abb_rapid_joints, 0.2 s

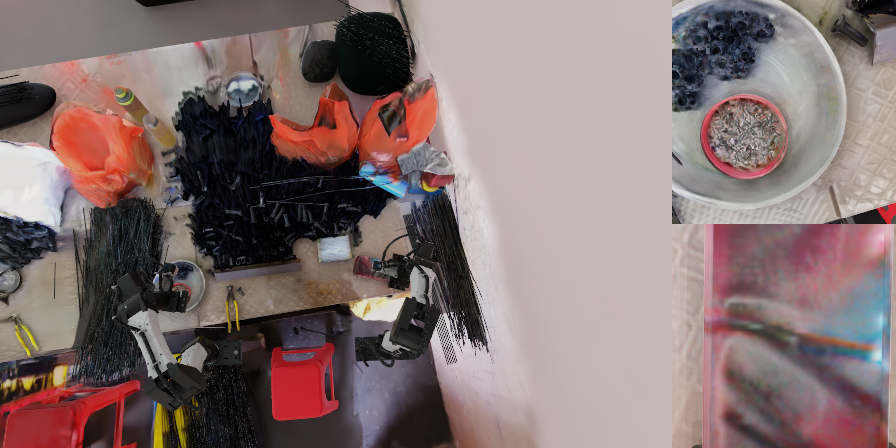R joints -22 97 50 -44 -24 -101, 264 -337 28, 14 38 -91, 98 -21 6, 74. L joints 35 67 53 -66 10 45, 191 400 137, 24 -5 -97, -19 -98 0, 93. Camera 74 -131 1419, 26 -1 -96, -3 -100 0
T_ROB_R: MoveAbsJ [-22.4,97.0,49.7,-44.0,-24.0,-100.8], vmax, fine, tool0;
T_ROB_R: g_MoveTo 74.4;
T_ROB_L: MoveAbsJ [35.1,67.4,52.9,-65.7,10.5,45.3], vmax, fine, tool0;
T_ROB_L: g_MoveTo 93.3;

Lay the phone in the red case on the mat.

T_ROB_R: MoveAbsJ [-22.9,96.2,46.1,-45.6,-25.2,-101.6], vmax, fine, tool0;
T_ROB_R: g_MoveTo 33.1;
T_ROB_L: g_MoveTo 93.9;
